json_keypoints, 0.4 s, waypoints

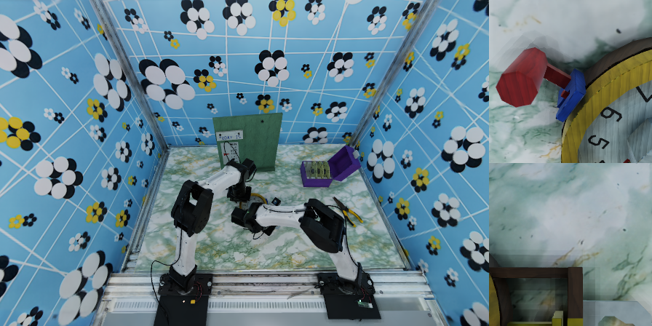R 248 -34 25, 45 -39 -80, -65 -76 0, 15. L 330 100 54, 0 -1 -100, -15 -99 0, 30. Camera -129 66 893, 64 1 -77, 0 -100 -2
{"right": {"points": [193.8, 12.6, 121.2, 259.5, -20.2, 24.6, 236.6, -47.1, 24.6]}, "left": {"points": [330.0, 100.6, 173.9, 326.8, 75.3, 54.0, 334.1, 124.6, 53.8]}}

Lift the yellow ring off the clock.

{"right": {"points": [193.9, 12.5, 121.3, 254.5, -25.9, 24.6, 241.6, -41.1, 24.7]}, "left": {"points": [331.6, 99.3, 159.2, 328.6, 74.6, 39.3, 335.5, 122.7, 39.1]}}
